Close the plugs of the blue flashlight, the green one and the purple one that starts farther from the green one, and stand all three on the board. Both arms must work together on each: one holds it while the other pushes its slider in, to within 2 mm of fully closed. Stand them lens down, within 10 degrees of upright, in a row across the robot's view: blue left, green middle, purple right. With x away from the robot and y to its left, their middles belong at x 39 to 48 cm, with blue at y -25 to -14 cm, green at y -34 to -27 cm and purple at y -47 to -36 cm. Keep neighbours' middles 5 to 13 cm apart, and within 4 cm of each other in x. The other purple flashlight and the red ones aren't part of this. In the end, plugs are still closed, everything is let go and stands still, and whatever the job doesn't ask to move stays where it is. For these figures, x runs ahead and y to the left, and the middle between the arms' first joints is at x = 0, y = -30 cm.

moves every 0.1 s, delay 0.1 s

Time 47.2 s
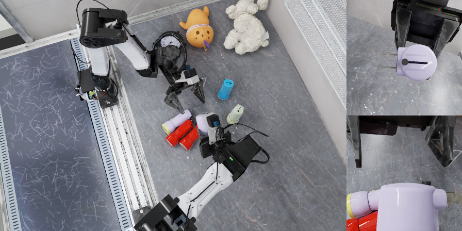C572 R521727312463552577591506541037 L516725329552509415420469448093

R497489501505497503490 L496475499499502487500
R498489501505497503490 L496477500500501488500
R499489501505498503490 L496478500500501488500
R499489501505498503490 L496480500500501489500
R499489501505498503490 L496480500500501489500
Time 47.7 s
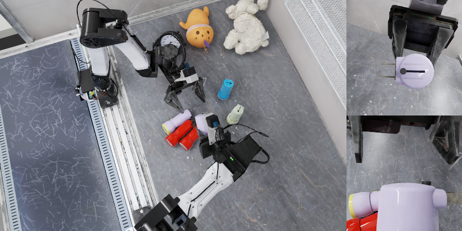C572 R520726312461551577591506542037 L516723329551506414419471449093

R499489501505498503490 L496481500500501490500
R499490501504498503490 L496481500500501490500
R499490501504498503490 L496482500500501490500
R500490501504498503490 L496482500501501490500
R500490501505498503490 L496482500501501490500
